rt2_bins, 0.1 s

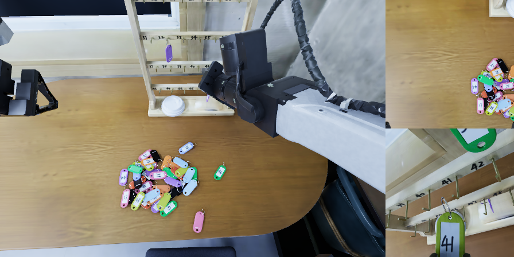R 430 -55 209, 80 24 -55, -14 -82 -56, 20. L 269 273 310, 46 0 -89, 0 -100 0, 93. Camera 55 3 548, 56 -2 -83, -2 -100 1

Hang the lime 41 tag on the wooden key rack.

0 129 128 128 128 128 128 212 128 128 128 128 128 128 0
